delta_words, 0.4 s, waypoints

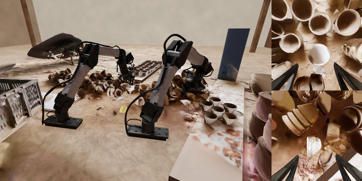R 367 408 929, -7 91 42, 97 -5 26, 91. L -63 394 1099, 22 95 22, 75 -2 -66, 87. Camera 489, 0 39 92, 100 0 0

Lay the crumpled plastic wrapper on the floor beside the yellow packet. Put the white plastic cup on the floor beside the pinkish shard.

R left 9 down 27 near 2 tipnear 1 tipleft 3 open 1 L right 6 down 2 near 4 tipaway 1 cw 1 tipleft 1 open 1
